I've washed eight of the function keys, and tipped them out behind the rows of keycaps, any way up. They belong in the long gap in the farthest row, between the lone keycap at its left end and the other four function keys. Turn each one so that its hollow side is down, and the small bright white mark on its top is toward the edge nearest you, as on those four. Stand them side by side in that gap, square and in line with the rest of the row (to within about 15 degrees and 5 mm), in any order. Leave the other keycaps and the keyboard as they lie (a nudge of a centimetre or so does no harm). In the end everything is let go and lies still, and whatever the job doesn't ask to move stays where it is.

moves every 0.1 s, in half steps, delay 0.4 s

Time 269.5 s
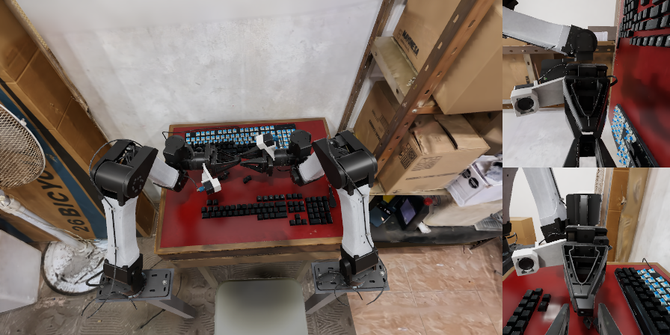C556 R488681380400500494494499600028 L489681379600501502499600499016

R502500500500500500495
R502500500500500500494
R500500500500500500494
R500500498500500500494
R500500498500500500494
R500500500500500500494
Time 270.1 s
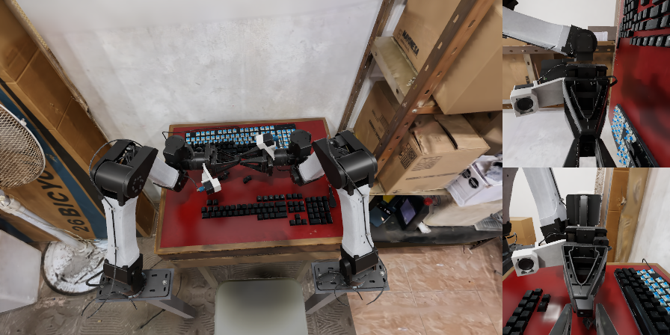C556 R488681380400500494494499600021 L489681379600501502499600499016

R502500500500500500494
R502500500500500500495
R500500498500500500495
R500500498500500500495
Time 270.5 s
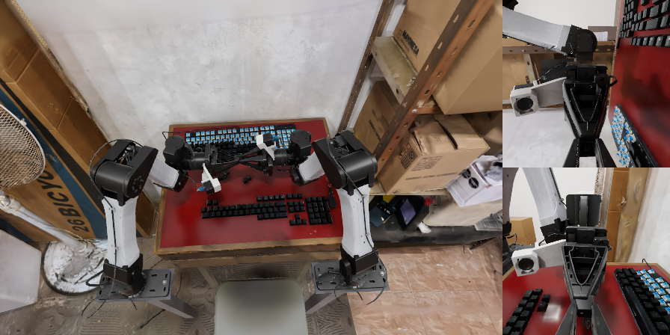C556 R488681380400500494494498600015 L489681379600501502499600499016

R500500498500500500507 L500500500498500500514
L500500500498500500510
L500500500500500500505
hold
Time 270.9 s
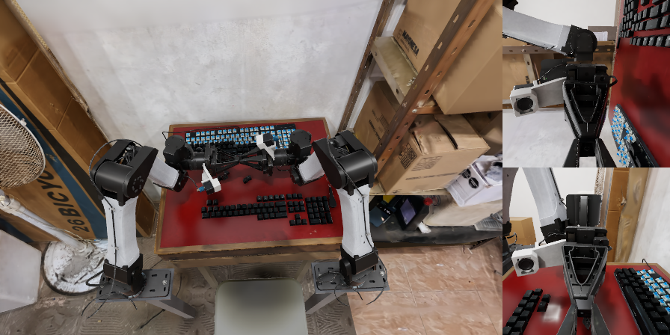C556 R488681380400500494494498600014 L489681379600501502499600499018

hold
hold
R521502502496504499500 L482498500498496500500
R539502502493510497500 L462498502496490501500
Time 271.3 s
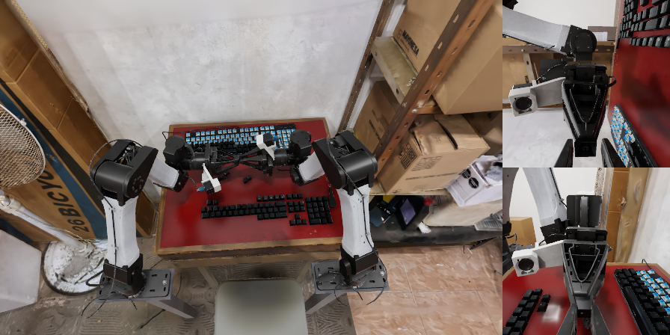C556 R488681380400500494494498600015 L489681379600501502499600498026

R545522499483520485500 L447504503472480504500
R542534497476530472500 L444508507452474504500
R534540475473536448500 L438510498422462506500
R530554457470538426500 L431514492400450509500
R527558441475530407500 L421514486386438509500
R527568435478522394500 L417520484379432509500
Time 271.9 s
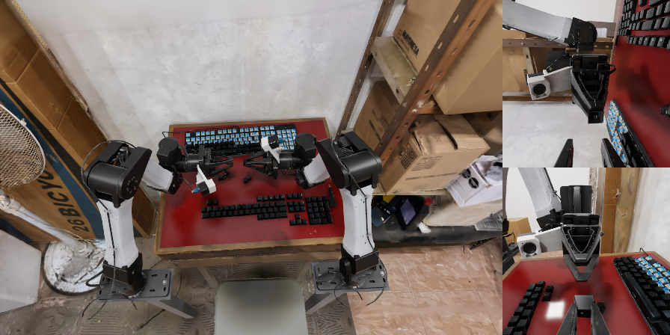C556 R495685380400508505505509599015 L481682378599504511498599484026

R534576436480510384500 L417530483375424508500
R541570440485500379500 L414542477371420508500
R547562441491488379500 L410544472371416508500
R553558438493478379500 L408548468373412510500
